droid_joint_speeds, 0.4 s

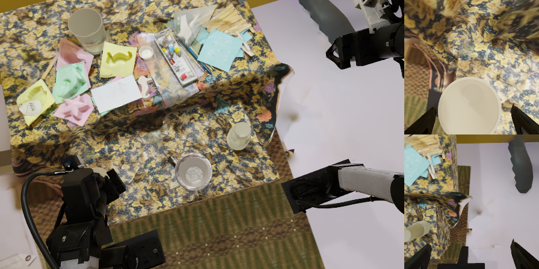R joints -14 78 100 -84 -6 -11, 278 -357 324, 48 0 -88, -2 -100 0, 92. L joints -11 47 31 -42 -12 -18, 221 303 114, 56 10 -83, 18 -98 0, 90. Camera 68 59 848, 24 -9 -97, -33 -94 0

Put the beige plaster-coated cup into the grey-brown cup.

[0.00, 0.00, 0.00, 0.00, 0.00, 0.00, 0.00, 0.04, 0.06, -0.06, 0.13, 0.02, 0.04, 0.02]
